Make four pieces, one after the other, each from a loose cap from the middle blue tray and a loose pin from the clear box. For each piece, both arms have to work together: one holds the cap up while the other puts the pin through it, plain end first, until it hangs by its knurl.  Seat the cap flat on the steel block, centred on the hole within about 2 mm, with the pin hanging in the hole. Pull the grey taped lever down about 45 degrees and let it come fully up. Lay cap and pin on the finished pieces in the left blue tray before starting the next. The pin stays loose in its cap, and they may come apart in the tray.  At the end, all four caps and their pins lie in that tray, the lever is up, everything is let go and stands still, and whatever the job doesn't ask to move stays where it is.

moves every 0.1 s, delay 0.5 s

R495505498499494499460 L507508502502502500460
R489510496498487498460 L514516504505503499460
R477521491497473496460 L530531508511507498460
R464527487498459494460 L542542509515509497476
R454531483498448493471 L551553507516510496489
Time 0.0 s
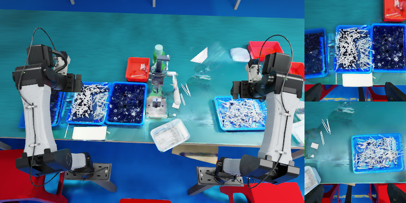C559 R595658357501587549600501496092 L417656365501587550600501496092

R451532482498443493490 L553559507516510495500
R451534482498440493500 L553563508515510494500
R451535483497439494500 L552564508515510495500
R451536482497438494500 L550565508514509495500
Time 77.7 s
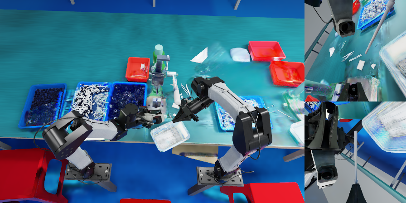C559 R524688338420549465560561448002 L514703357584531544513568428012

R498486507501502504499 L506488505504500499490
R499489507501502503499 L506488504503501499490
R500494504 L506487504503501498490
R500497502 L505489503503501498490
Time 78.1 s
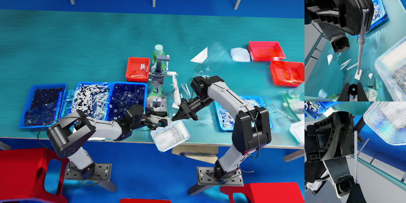C559 R523687338419546465558557442002 L520701356586530542511570429012

L503493502
L501496501
L501497500
L501498500
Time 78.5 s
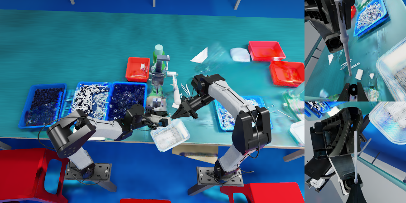C559 R523684340417544466555559442002 L520700356586529543511571430012

L501498500
hold
hold
hold
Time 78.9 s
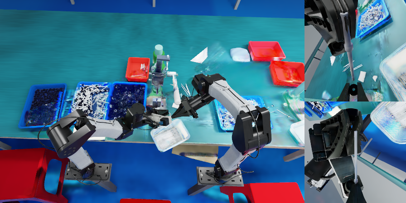C559 R523683340417544467555560441002 L521699357586528543511572431012

hold
L502499500500500500508
L505498499
L506498498
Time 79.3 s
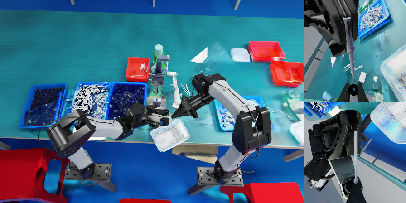C559 R523683340417544467555560441002 L521698357586527543511572431012

L506500497
L503502498
L501503499
L500503500499498502500
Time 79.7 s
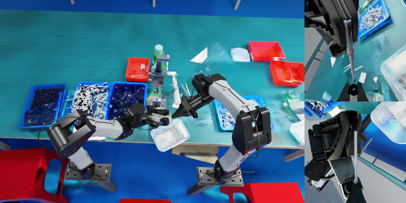C559 R523683340417544467555560441002 L522697357587526542511572432013

L500503501499498502500
L499502501
L499502501
L499502500
